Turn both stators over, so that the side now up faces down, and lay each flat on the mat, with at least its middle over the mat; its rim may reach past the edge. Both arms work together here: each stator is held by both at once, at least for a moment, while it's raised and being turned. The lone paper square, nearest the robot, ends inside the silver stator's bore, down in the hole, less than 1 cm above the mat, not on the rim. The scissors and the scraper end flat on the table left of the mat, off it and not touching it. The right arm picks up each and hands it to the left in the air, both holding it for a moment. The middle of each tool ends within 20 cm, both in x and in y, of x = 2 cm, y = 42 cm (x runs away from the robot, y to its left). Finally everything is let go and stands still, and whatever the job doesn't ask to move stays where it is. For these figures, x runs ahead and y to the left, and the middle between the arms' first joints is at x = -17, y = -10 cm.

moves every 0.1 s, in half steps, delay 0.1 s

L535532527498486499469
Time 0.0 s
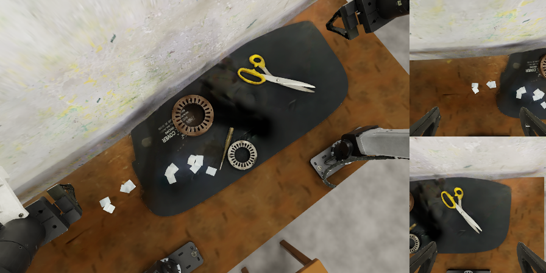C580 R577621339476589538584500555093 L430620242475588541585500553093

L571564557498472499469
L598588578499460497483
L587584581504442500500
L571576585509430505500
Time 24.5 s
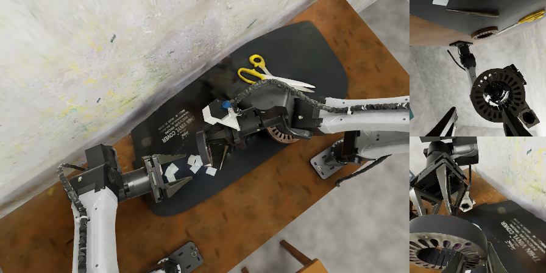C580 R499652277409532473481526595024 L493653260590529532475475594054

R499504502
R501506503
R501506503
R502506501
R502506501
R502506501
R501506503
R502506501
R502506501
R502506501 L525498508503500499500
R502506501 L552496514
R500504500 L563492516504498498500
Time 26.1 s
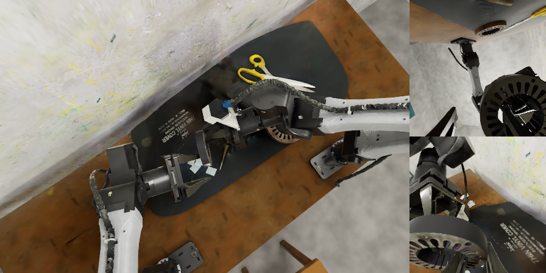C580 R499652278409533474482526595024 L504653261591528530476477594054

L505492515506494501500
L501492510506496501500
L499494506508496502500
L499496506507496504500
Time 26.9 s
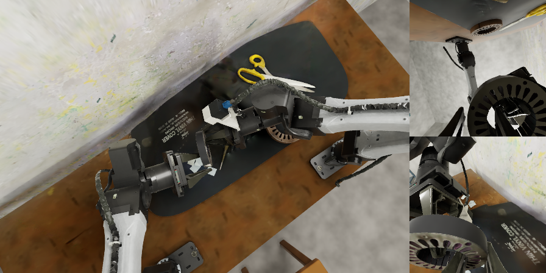C580 R499652277410532472480525595024 L505652263591528532473480594026

R500504504493504512490 L499494502506500517475
R497504505488504525490 L496494502505502531476
R497506505484504535490 L495498504504502541476
R496506507482506536490 L494498506502502545490
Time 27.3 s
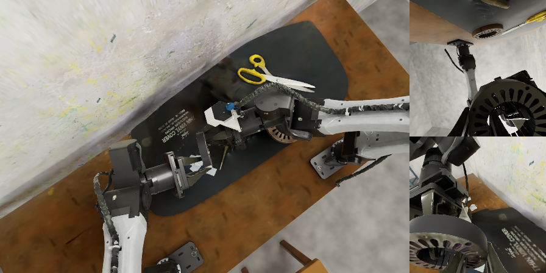C580 R498651276408525471477523595024 L505652263588534532474480594024

R500504504483504534490 L495496504504504541490
R500502504486504524490 L498494503505506531490
R501502505486504515490 L498494503508506523490
R508506507489504507526 L500494504508506514490
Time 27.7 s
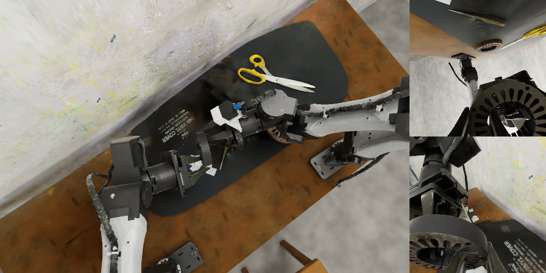C580 R497651276405509470473522594024 L504653263582549531476480595024

R513508505489504503526 L501494503509506512490
R539514513491504499522 L495494501508506509490
R561530522494506494500 L486488501508506507490
R596540542497510485500 L480494507503506518490
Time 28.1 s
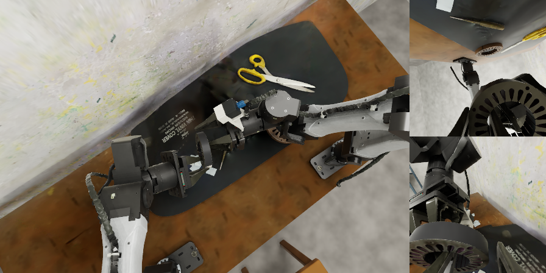C580 R499649277405504471472524593048 L504654262579553530479478595024

R620552556502512476500 L477498516504508530490
R634576568504516461512 L477508535502510552490
R638616569504514442512 L479516548502514568490
R637646566498514427506 L482524554499516581490
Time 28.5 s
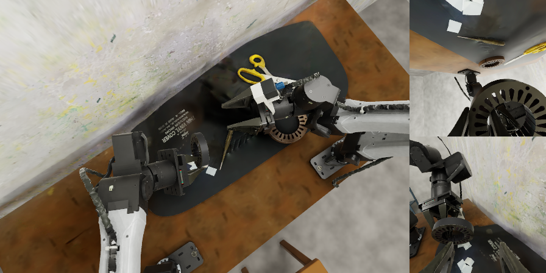C580 R516641290402500483483515597057 L501657263569568525485480597024

R639664560492512419500 L477532556498512587490
R644674551485512418500 L467538557497510593490
R647666546482510420500 L461538559496506595490
R653650543481510424500 L457534563497506597490
